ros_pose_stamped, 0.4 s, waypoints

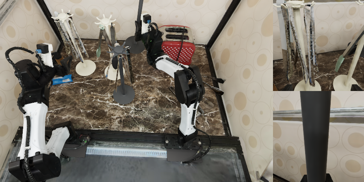R 554 -32 326, 89 43 17, 44 -90 -1, 19. L 301 310 322, 96 -25 -14, -25 -97 1, 73. Camera -158 -40 862, 48 0 -88, 4 -100 2
right_pose: {position: {x: 0.5544, y: -0.0323, z: 0.3259}, orientation: {x: -0.628, y: -0.143, z: -0.745, w: 0.175}}
right_gripper: {position: 0.0185}
left_pose: {position: {x: 0.3012, y: 0.3104, z: 0.3220}, orientation: {x: 0.750, y: -0.093, z: 0.650, w: 0.085}}
left_gripper: {position: 0.0726}

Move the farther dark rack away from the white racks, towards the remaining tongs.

right_pose: {position: {x: 0.4429, y: -0.1152, z: 0.2874}, orientation: {x: -0.646, y: -0.124, z: -0.738, w: 0.152}}
right_gripper: {position: 0.0000}
left_pose: {position: {x: 0.3012, y: 0.3102, z: 0.3221}, orientation: {x: 0.750, y: -0.094, z: 0.650, w: 0.085}}
left_gripper: {position: 0.0722}
